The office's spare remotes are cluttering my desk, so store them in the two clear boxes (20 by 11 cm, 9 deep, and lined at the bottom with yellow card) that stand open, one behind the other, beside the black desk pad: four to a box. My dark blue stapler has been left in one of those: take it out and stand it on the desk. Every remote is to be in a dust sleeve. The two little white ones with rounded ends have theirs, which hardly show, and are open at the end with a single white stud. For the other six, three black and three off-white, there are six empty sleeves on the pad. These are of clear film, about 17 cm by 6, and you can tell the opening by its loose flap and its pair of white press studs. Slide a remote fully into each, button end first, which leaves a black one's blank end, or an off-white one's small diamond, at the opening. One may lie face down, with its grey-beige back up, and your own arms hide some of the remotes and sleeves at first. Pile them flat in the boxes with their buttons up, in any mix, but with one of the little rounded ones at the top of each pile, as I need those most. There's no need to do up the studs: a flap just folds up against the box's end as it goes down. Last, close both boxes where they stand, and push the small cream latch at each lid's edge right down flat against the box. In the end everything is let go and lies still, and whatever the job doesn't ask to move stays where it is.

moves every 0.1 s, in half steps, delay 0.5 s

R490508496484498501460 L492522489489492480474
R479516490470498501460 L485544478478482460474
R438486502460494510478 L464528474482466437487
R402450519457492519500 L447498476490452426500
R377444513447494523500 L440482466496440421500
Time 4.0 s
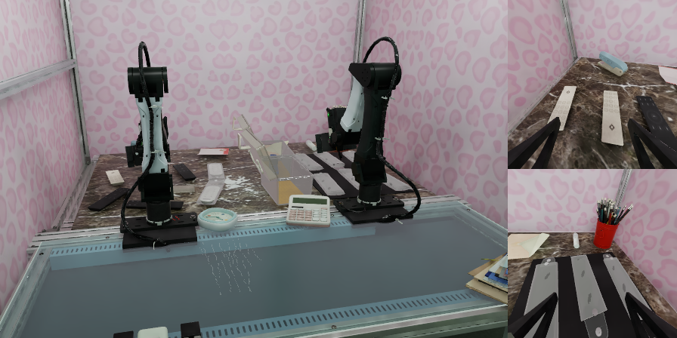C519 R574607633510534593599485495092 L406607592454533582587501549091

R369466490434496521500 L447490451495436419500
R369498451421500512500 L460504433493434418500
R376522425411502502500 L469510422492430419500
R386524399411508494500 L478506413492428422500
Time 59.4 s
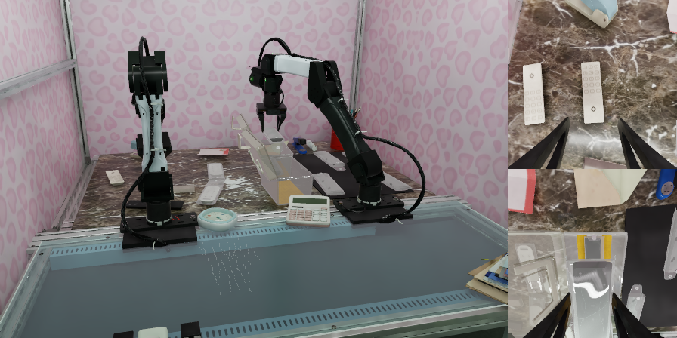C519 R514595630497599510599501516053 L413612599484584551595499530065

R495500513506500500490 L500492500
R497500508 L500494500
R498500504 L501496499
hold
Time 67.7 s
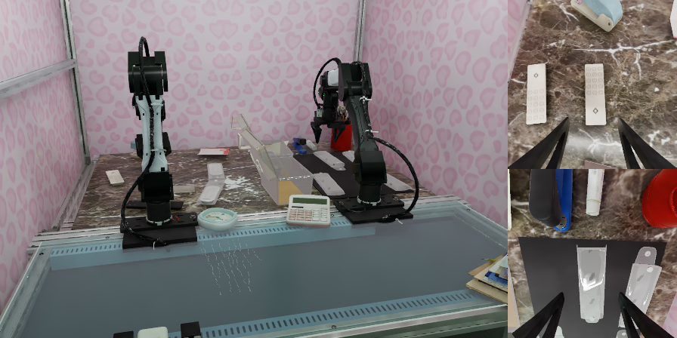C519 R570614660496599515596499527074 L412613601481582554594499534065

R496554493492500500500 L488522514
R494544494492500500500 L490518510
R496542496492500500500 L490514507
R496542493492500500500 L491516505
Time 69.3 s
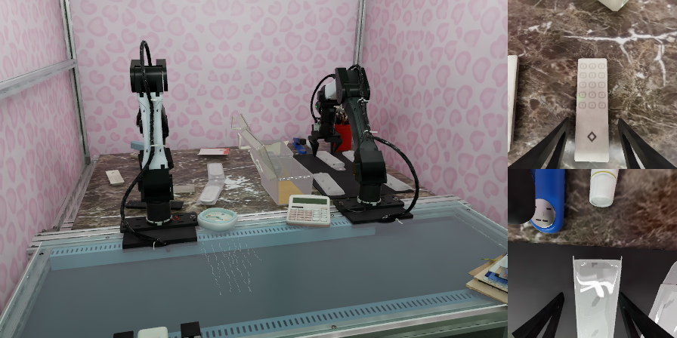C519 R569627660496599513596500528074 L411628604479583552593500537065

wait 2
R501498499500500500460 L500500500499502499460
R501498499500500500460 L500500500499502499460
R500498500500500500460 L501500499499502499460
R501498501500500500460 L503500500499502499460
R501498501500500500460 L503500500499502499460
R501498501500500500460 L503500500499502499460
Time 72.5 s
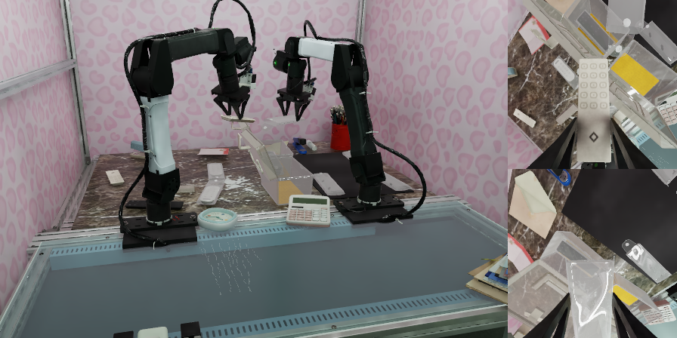C519 R532581619495599512575512435053 L491571570512594532578511438043

L496482507507500502490
L494482506507500502490
L494482506507498502490
L494482506507498502490
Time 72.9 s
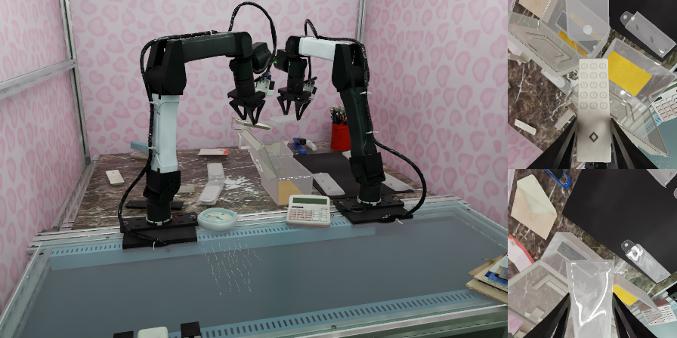C519 R533579619495599514575513435053 L497573573511595530575512434043

L494486506
L496490504
L496494501
L500496500
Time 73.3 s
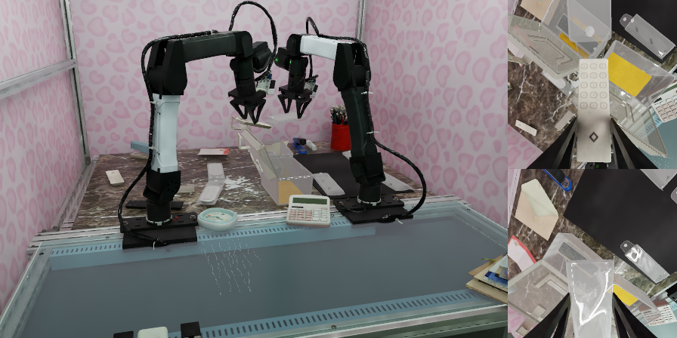C519 R533578619495599515575513435053 L497572573511595531574513434043

L500498500
hold
hold
L506498500
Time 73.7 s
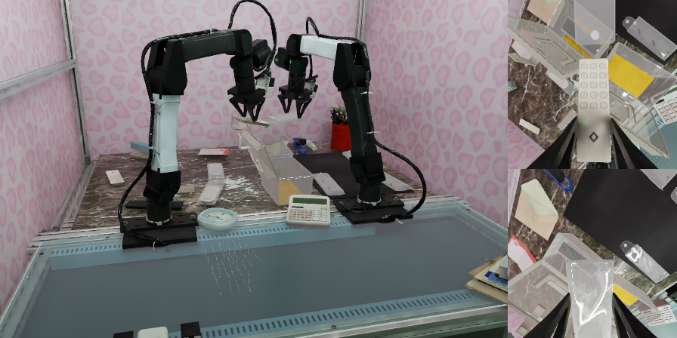C519 R533578619495599515575513435053 L496571574510594533575515435043

L511498500
L517500506
L522504509
L522510515
L518512516
L512506513
L508502509497498503490
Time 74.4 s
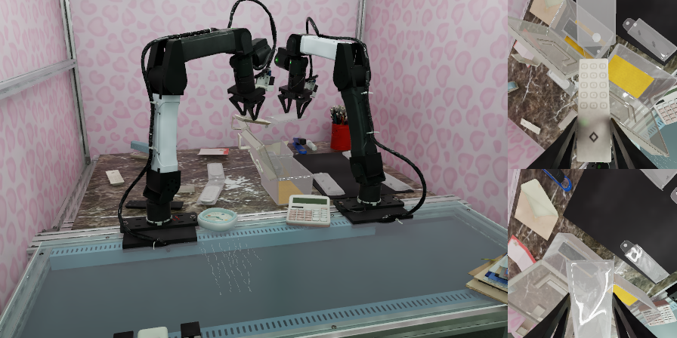C519 R533578619495599515575513435053 L497569574510593534575515435043

L508498503
L508498500
L513498505500500500490
L520496509503500497490
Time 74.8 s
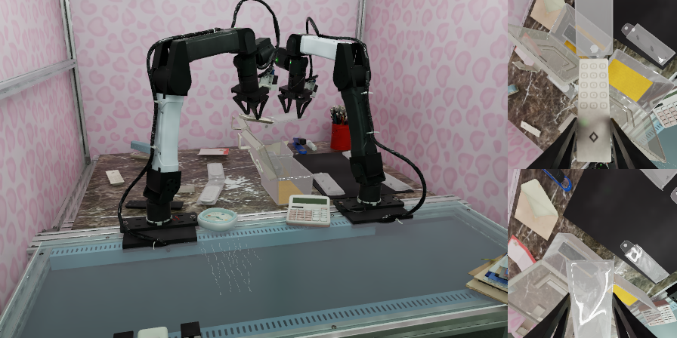C519 R533578619495599515575513435053 L500570576510593534575515435043

L519500515509500492490
L521504522513500488490
L521510522517502483490
R497502497 L518510522520502481490
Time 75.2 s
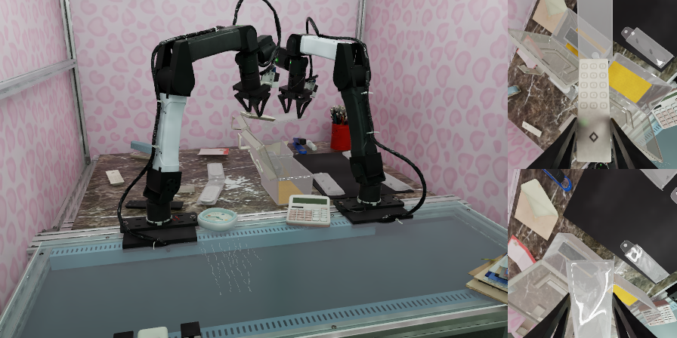C519 R533578619495599515575513435053 L501568578511593535575515436043

R496500496 L518508522523504478490
R496500496 L521506524525504476490
R496500496 L524508525523506478490
R494500497 L522510526522504479490
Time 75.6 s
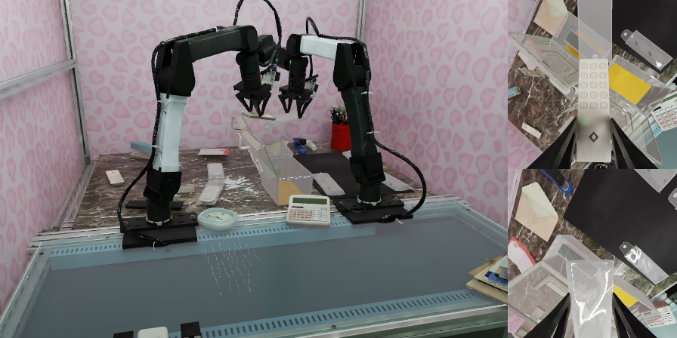C519 R534578619497599516575513435053 L501569578512592536575515436043

R496500498 L521510524517504483490
R494500497 L519512523513504488490
L517506517510502490490
L510504510506502494490
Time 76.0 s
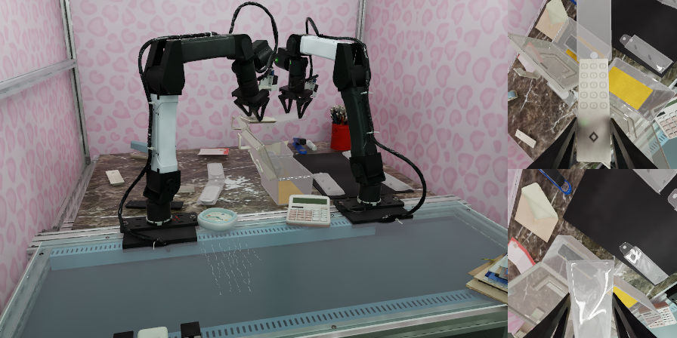C519 R534578619497599516575513435053 L501572578518589542575515436043

R503498503 L506502506504502496490
R504498504 L504502504
R504498504 L504502504
R506498506 L504502504
